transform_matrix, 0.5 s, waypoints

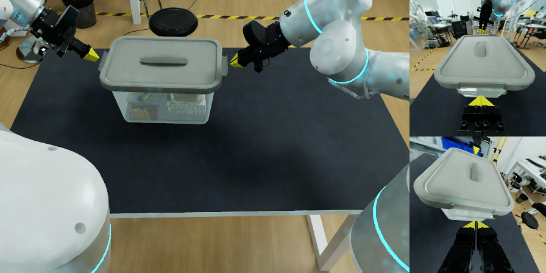R 863 -65 171, 23 69 -69, 96 -6 26, 0. L 886 340 176, -4 -70 -71, -100 5 0, 0. Camera 53 44 795, 65 -2 -76, -2 -100 1
right matrix: -0.134 0.965 0.226 0.863 0.721 -0.061 0.690 -0.065 0.680 0.256 -0.687 0.171; gripper: 0.000
left matrix: -0.039 -0.999 -0.038 0.886 -0.712 0.054 -0.700 0.340 0.701 0.000 -0.713 0.176; gripper: 0.000

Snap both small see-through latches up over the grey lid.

right matrix: -0.141 0.964 0.223 0.861 0.715 -0.056 0.697 -0.067 0.684 0.258 -0.682 0.180
left matrix: -0.038 -0.999 -0.039 0.885 -0.705 0.054 -0.708 0.342 0.709 0.001 -0.706 0.181
